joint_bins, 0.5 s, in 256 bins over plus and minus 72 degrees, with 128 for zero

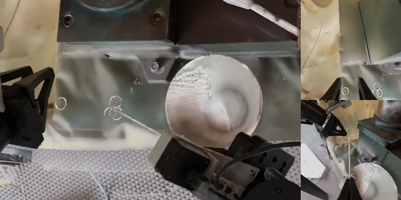R joints 41 59 7 33 -17 -7, 191 13 123, 47 82 -32, 87 -50 0, 2. L joints 4 56 19 -7 10 6, 278 229 86, 72 -10 -68, -12 -99 2, 29. Camera 151 -200 722, 14 39 -91, 6 -92 -39

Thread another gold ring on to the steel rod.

128 128 128 128 128 128 0 132 146 126 130 128 131 80
